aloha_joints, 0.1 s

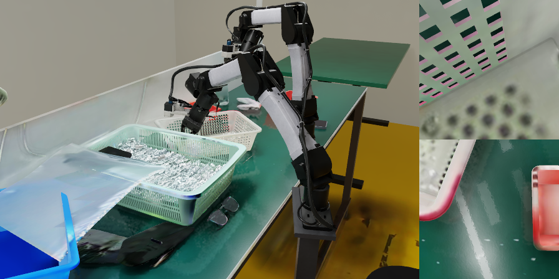R joints -48 103 95 -88 -32 -99, 274 -397 190, 35 42 -84, 77 -64 0, 91. L joints -46 139 114 -44 -20 -42, 425 -126 34, 49 0 -87, 0 -100 0, 14. Camera 127 1165 586, 14 -91 -39, -99 -16 0
[-0.807, 2.419, 1.989, -0.769, -0.351, -0.737, 0.16, -0.833, 1.801, 1.656, -1.530, -0.566, -1.734, 0.99]

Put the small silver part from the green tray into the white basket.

[-0.789, 2.416, 1.951, -0.751, -0.340, -0.711, 0.00, -0.833, 1.801, 1.656, -1.530, -0.566, -1.734, 1.00]
